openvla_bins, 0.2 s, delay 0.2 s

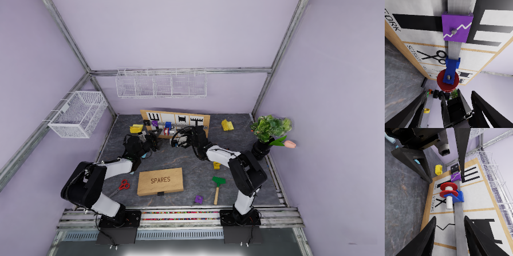R -85 37 877, -75 -27 61, 5 -93 -36, 48. L -185 44 880, 60 -52 61, 1 -76 -65, 76. Camera 886, -1 -63 -77

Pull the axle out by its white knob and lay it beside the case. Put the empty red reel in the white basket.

127 128 128 129 127 127 129 128 128 128 128 128 128 209
